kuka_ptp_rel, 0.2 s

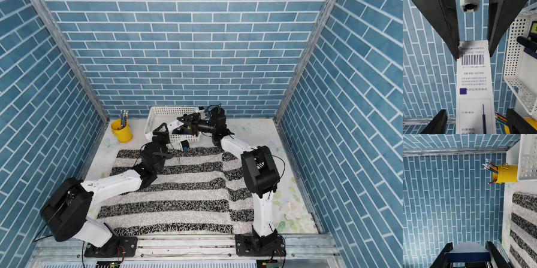R joints 22 117 85 30 -54 89, 463 32 264, 24 97 -2, -2 -1 -100, 41. L joints -39 89 48 40 -35 90, 410 100 263, 100 -6 -1, -1 1 -100, 71. Camera -125 -60 871, 65 0 -76, 0 -100 0

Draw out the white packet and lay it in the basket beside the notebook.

R: GRIP(30.8)
L: PTP_REL {A1 -0.42, A2 -0.24, A3 0.05, A4 -0.41, A5 -0.93, A6 -0.02}
L: GRIP(70.8)
